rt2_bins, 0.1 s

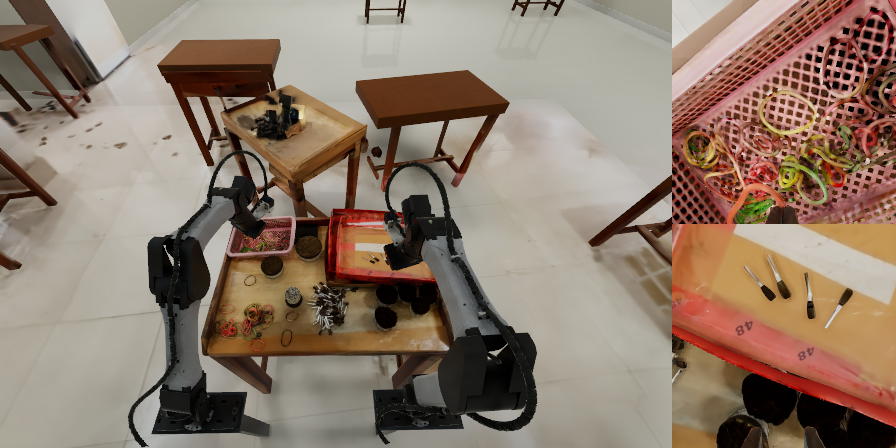R 320 -237 186, 34 12 -93, 31 -95 -1, 22. L 504 200 80, 26 -7 -96, -56 -82 -9, 3. Camera -81 -69 816, 65 -1 -76, -1 -100 0

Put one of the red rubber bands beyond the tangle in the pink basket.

0 128 128 128 128 128 128 195 128 128 126 128 128 129 255
